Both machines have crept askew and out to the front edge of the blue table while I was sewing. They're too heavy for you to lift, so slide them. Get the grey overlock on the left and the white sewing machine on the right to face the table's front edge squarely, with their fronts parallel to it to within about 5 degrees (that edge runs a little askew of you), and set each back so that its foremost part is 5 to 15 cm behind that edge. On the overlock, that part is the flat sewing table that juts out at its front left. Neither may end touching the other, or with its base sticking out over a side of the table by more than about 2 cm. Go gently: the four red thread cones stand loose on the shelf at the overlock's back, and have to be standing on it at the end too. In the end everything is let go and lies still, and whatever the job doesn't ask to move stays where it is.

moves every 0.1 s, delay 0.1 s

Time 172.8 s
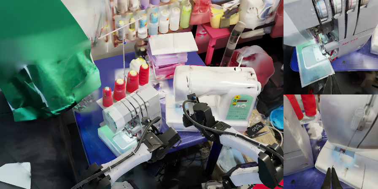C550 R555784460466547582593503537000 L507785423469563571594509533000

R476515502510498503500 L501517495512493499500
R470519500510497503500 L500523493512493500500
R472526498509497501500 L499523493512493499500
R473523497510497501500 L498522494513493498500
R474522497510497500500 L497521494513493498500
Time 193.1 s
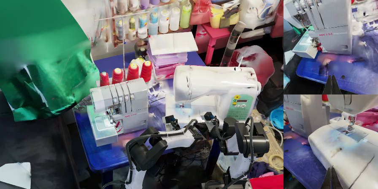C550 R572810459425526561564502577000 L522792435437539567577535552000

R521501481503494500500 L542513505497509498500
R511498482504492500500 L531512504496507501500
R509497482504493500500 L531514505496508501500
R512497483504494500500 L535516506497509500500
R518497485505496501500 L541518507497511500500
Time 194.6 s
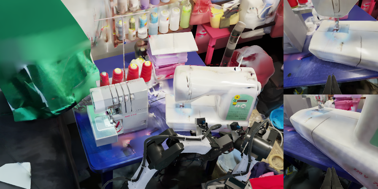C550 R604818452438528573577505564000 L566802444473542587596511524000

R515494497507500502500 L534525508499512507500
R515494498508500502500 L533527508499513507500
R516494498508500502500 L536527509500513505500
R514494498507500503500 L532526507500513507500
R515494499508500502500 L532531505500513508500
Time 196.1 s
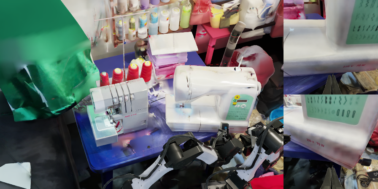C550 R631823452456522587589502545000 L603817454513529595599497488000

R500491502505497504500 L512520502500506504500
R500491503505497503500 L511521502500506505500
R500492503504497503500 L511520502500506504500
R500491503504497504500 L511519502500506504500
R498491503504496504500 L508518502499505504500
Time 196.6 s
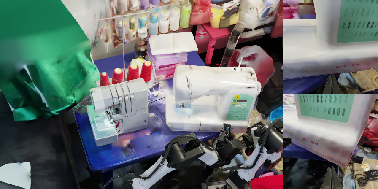C550 R634823452457521588590501543000 L607819455517527595599496483000

R495491502504496504500 L505517502499504505500
R494491502504496504500 L503515501499503504500
R493491501504496503500 L503515501499503504500
R493491501504496503500 L502515502499503504500
R493491501504496504500 L502515502499503504500
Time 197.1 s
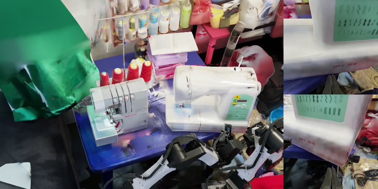C550 R635823452457521588590502543000 L608819455518527594598497482000

R494492501504496503500 L501513501499502504500
R495494501503497502500 L501508500
R497496501 L501502501
R498499500
hold
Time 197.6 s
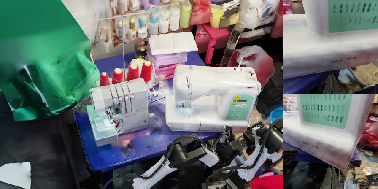C550 R634821452455516588589503546000 L609823454520529594598500479000

hold
hold
R500500504498499499500 L502500504502498500500
R500500510498498499500 L505500508504496500500
R501499515499498496500 L502499512503495500500
R503500517499499496500 L495498513503495501500
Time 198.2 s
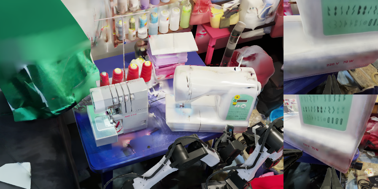C550 R634820455452516586587501548000 L612823456520527594598499479000

R504502516498501497500 L490494515502494501500
R506502516498503497500 L487493517502493501500
R507501516497503497500 L486494517502493500500
R509500518497504496500 L486495517502493500500
R510499522498504493500 L485494521503492500500
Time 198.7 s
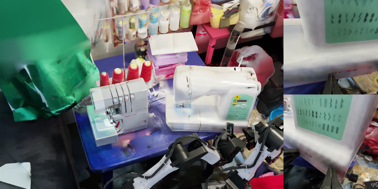C550 R634819458452515586587498549000 L611822459518526595598499482000

R511498525499504491500 L484493525503492500500
R512497528500504489500 L484494527502492500500
R511497528499504490500 L484494528502492500500
R510497526498504491500 L483494528502492500500
R510497527499504491500 L482494529502492499500
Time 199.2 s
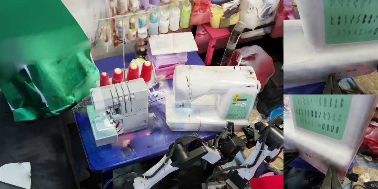C550 R634819460452516586587498549000 L611821461516525596599499483000

R511496527500504490500 L481494530502492499500
R512495531501504487500 L481494532502492499500
R512495530501504489500 L480494534502492499500
R511493533502504487500 L479494534502492499500
R513494531501505488500 L479494536502492499500
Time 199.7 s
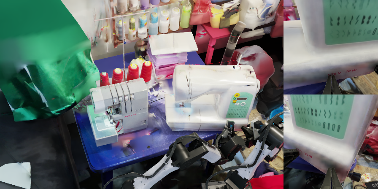C550 R633821461451517586587502549000 L612821462516524596599499484000

R516489539505505482500 L478494536502491499500
R514493535501506487500 L478494539502491498500
R513492533502505488500 L477494536501491499500
R514493533502506489500 L477495538501491499500
R514489540504505486500 L478496537502491499500
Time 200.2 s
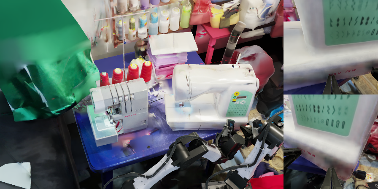C550 R633821464451518585587499550000 L612821464515524596599499485000

R513494538501506490500 L478496539502491499500
R511493539501505491500 L478498537502491499500
R512494538501505492500 L479498538502492499500
R511494536501505493500 L479500536501492500500
R510495533501505493500 L479501534501492500500
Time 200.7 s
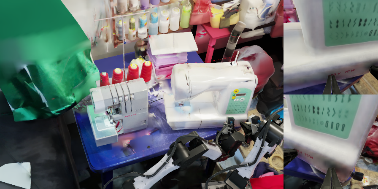C550 R634821469451518585587498550000 L613820467514522597599498486000

R510494537503505491500 L480501533501492500500
R509494536502504492500 L479502535501492500500
R510495533501504493500 L480503534501492501500
R510495529501504493500 L480504530501493501500
R509494528502504492500 L479505526500493502500
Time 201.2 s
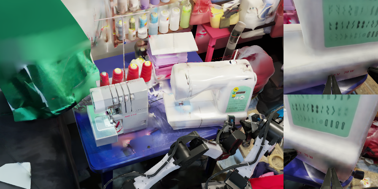C550 R634821472451518585586498551000 L614820470512520597599498489000

R510494527502504493500 L479505525500493502500
R511494526502504493500 L480506524500493501500
R511493527503504493500 L481506523500493501500
R512493526502504493500 L481506521500493502500
R513493525502504493500 L481506520500493502500
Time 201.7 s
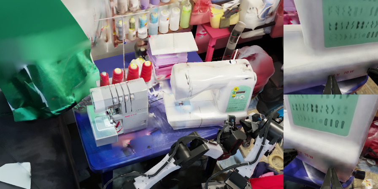C550 R634821473449516584585500552000 L614820471510519598599498490000

R513493525502504493500 L482507519500493502500
R514493525502504492500 L482507518500493502500
R515493525502504492500 L482507517500494502500
R515493526503505491500 L482507517500494502500
R515493526503505490500 L482507518500494502500
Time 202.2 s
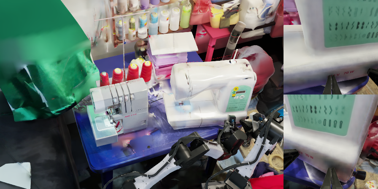C550 R634821473446515583584503554000 L614819471509518598600498491000

R515493527503506489500 L483507519500494502500
R515492527503506489500 L483507519500494502500
R516492527503506489500 L483507520500494502500
R516492528503506489500 L483507520500495502500
R516492528503507489500 L483508520500495502500
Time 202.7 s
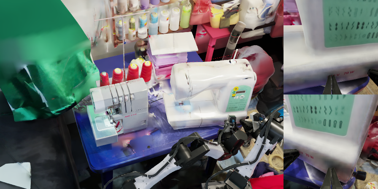C550 R634821473445514582584503555000 L614819471507517598600498493000

R517492528503507489500 L483508521499495502500
R517492529503507489500 L483508522499495501500
R517492530503507489500 L483508523499495501500
R517492531503507489500 L483508524500495501500
R517492532503507489500 L483508525500494501500
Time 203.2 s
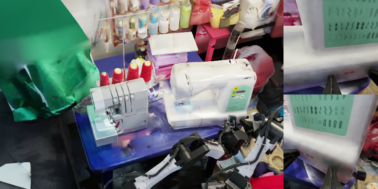C550 R634821474444514582583503556000 L614819471506517598600498494000

R517492532502507489500 L483509525499495502500
R517492532502507489500 L482509526499495502500
R517491534503508488500 L482509526499495502500
R517491534503507488500 L482509527499495502500
R517492533503507489500 L481510527499495502500
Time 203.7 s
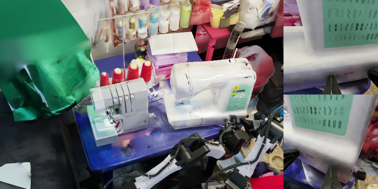C550 R635821475444513581582504557000 L615819472505515599600498496000

R516491533503507489500 L481510527499495502500
R516492532503507489500 L481511527499495502500
R516492532502508489500 L480511527499495503500
R515492533502508489500 L480512528499495503500
R515492534502507489500 L480512528499495503500
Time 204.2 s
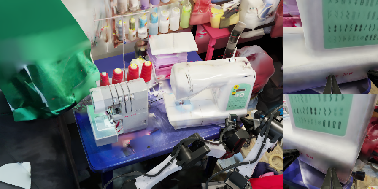C550 R636821477443513581582503557000 L616819474504514599600497497000

R514492533502507489500 L479512527498495503500
R514492530503508489500 L478512526498495503500
R513493529503508489500 L478512524498495503500
R513493529502508489500 L478513524498495502500
R500500500500500500500 L500500500500500500500
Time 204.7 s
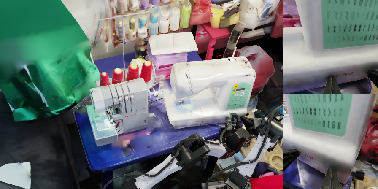C550 R636821478442512581582503558000 L616819475503514599600497497000

hold
R500500500 L499501502
L498501502
L499501502
L499501502
L499501502
L499501502
L499501502
L499501502
L498501502
L498501502
R506500498499500498500 L495508501502496502500
R510500499499499497500 L492516503504493504500
R511493507504500491500 L488514509504492504500
R511484514509500486500 L484512514501493505500
R508484518508502488500 L480509520500493505500
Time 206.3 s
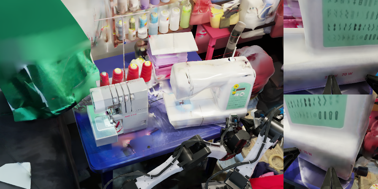C550 R636824478441516579580508559000 L617819475500509600600497501000

R510481524507503487500 L477508526500493503500
R508481528507503488500 L475507530500493503500
R507480532507503488500 L473506533499493503500
R506480534507503488500 L472507535499493502500
R505478537508502487500 L471507535499493502500
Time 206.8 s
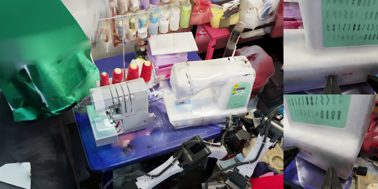C550 R636824479442517580581504558000 L617819476498508600600498502000

R505479537507502489500 L470507537499493502500
R505472545511502484500 L469506537499493502500
R505476540508503489500 L469506540499493502500
R505474542508503488500 L468506540499493501500
R504473544508502489500 L467506541499493501500
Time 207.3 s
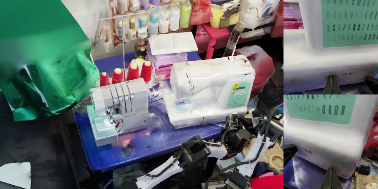C550 R635827478442519579581509558000 L617819477498508600600498503000

R505463555514501483500 L466506541499492501500
R504467550510502488500 L465506544499492501500
R500466551511501487500 L465505540499491501500
R501470546508502491500 L464505543499491501500
R499473537508501493500 L464507537499491502500
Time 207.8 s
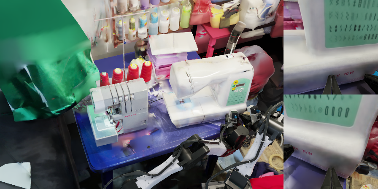C550 R636825485445520581583499556000 L617819481499508600600497501000

R496471540510500492500 L464507537500491502500
R497475540508501495500 L464508539499491502500
R495477538508501496500 L464509538499490503500
R494479536507500497500 L465509536499490502500
R493481535506500498500 L465510536499491502500
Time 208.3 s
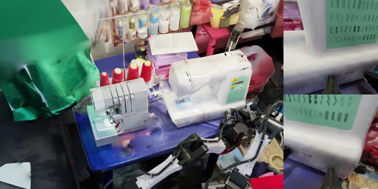C550 R636823490447518583583496555000 L617818484499508600600497501000

R491482535506500498500 L465511536499491503500
R490483536506501497500 L466511536499491503500
R489484536506501498500 L466511536499491503500
R489485535506501498500 L466512536499492503500
R486483538507500497500 L466512534499492503500
